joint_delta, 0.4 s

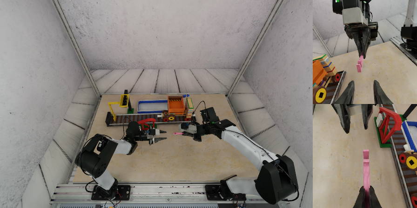R joints 21 77 57 -38 -37 -60, 263 -97 174, 18 71 -68, 98 -6 19, 7. L joints -26 95 30 61 61 21, 251 12 180, 4 -100 -3, -95 -2 -30, 30. Camera -125 54 880, 66 1 -75, 0 -100 -1

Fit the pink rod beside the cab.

R513482479522483459493 L505504500492505492499
